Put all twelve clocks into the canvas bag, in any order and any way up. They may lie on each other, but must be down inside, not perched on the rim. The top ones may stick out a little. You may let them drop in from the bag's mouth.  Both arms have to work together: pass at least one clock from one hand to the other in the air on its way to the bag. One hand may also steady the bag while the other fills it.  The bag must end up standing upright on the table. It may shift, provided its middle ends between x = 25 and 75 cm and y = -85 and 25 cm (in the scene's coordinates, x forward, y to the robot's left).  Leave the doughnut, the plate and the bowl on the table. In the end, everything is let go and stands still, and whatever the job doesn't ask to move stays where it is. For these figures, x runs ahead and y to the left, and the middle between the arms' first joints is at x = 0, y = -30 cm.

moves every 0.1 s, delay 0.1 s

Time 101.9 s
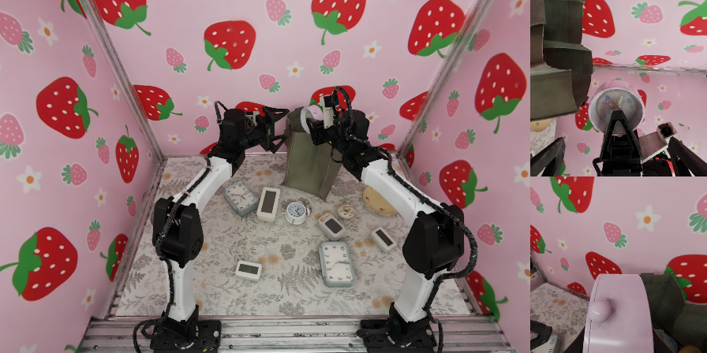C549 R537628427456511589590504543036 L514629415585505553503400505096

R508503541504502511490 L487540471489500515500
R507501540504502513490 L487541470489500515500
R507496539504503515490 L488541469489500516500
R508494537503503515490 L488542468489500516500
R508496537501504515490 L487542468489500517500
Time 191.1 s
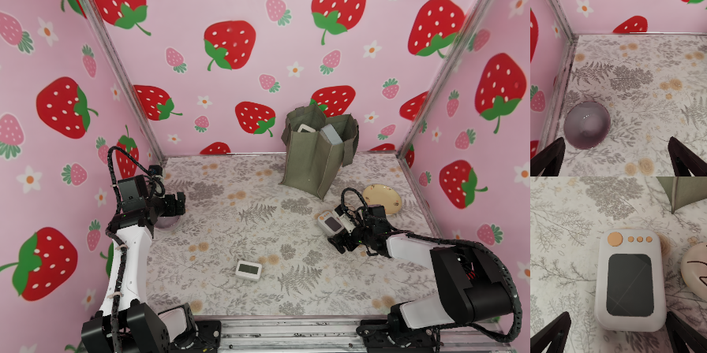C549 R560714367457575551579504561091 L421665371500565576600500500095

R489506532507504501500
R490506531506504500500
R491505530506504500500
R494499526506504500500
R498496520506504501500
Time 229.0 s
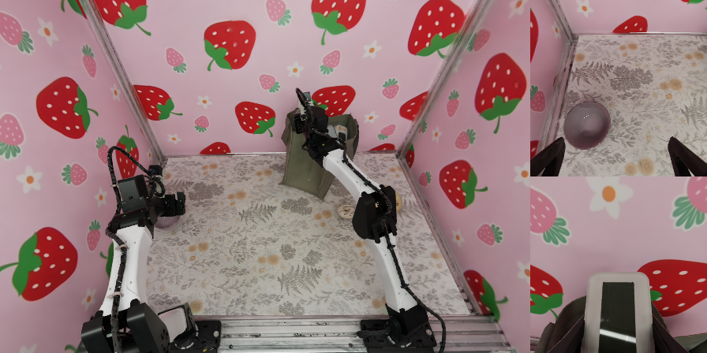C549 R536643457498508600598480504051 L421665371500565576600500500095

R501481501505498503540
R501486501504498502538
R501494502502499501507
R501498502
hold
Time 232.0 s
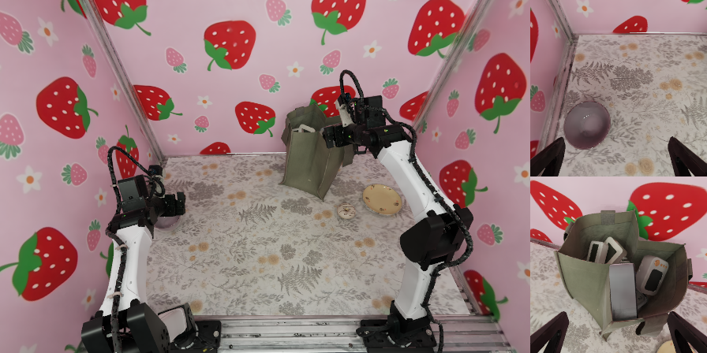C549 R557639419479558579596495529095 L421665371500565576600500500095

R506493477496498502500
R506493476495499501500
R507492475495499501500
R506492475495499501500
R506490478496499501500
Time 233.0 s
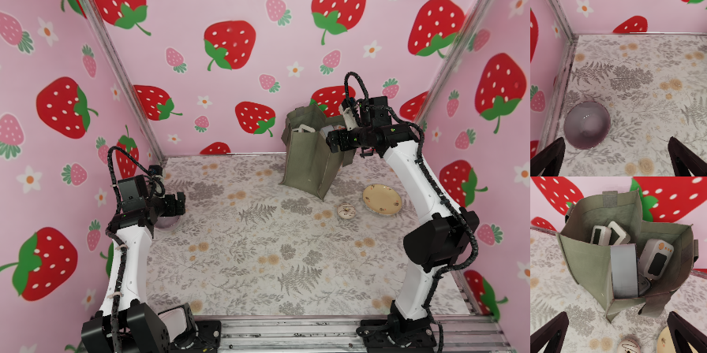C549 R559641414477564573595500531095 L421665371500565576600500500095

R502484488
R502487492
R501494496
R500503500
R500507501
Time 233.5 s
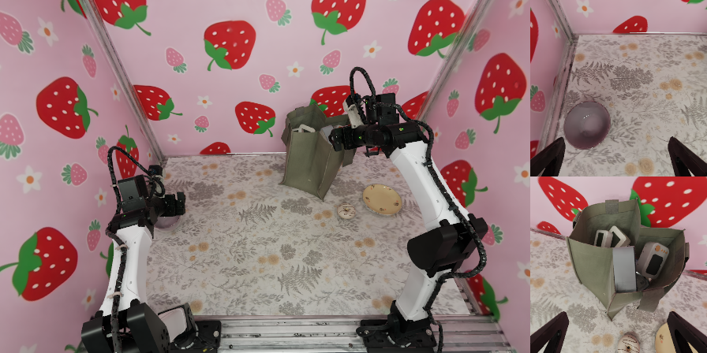C549 R560636411476562575595500531095 L421665371500565576600500500095

R500506502
R499506502
R499506502
R499506502
R500506502
R499506502
R499506502
R500505502
R500504502
R499503502
R500503502
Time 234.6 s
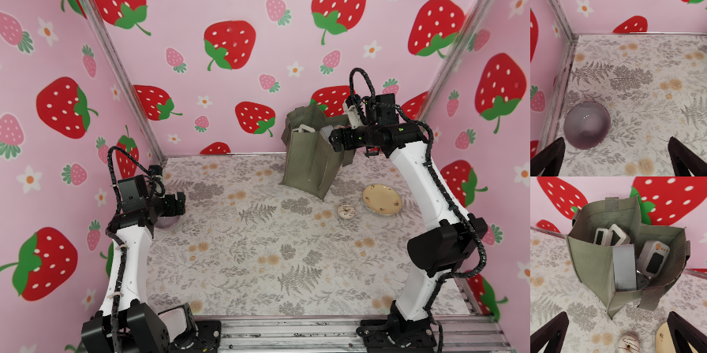C549 R560637411476563574595500531095 L421665371500565576600500500095

R500502501
hold
hold
R500498501
R500498501
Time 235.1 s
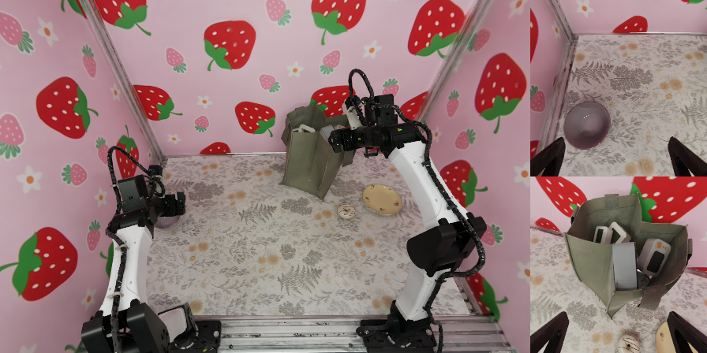C549 R560638411476564573595500531095 L421665371500565576600500500095

R500498501
R500498501
R500498501
R500498501
R500498501
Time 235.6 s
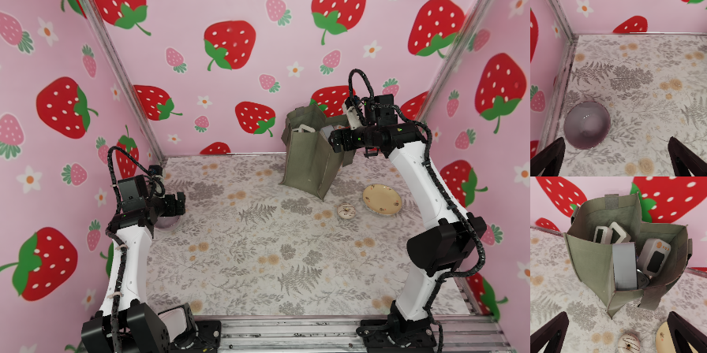C549 R560638411476564573595500531095 L421665371500565576600500500095

hold
hold
hold
hold
hold
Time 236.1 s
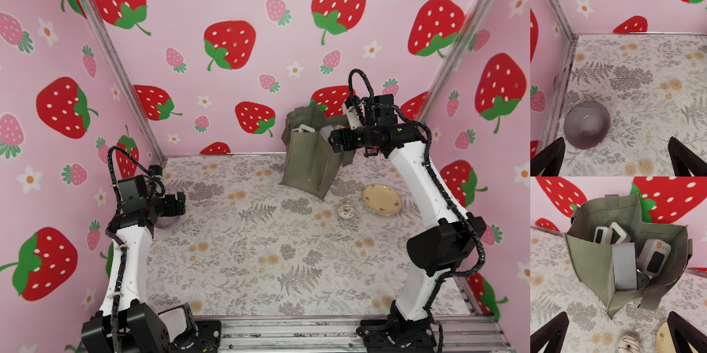C549 R560638411476564573595500531095 L421665371500565576600500500095

done
